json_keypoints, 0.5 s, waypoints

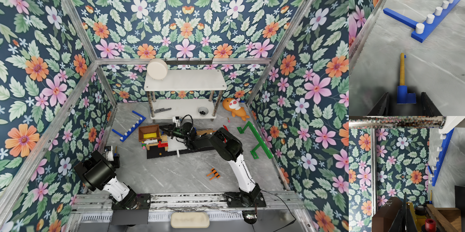R 398 155 143, 36 93 1, 1 0 -100, 5. L 262 463 17, 83 6 -56, 7 -100 1, 44. Camera -125 84 908, 63 -1 -78, -2 -100 0
{"right": {"points": [354.3, 42.8, 142.5, 397.5, 154.6, 155.8, 397.7, 154.7, 130.8]}, "left": {"points": [162.9, 456.6, 83.8, 264.5, 431.4, 17.0, 259.7, 495.1, 16.3]}}

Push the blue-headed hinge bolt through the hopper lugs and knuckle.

{"right": {"points": [354.4, 42.7, 142.6, 397.5, 154.6, 153.4, 397.7, 154.7, 133.4]}, "left": {"points": [162.9, 456.4, 84.0, 263.2, 449.4, 17.1, 261.2, 476.4, 16.8]}}
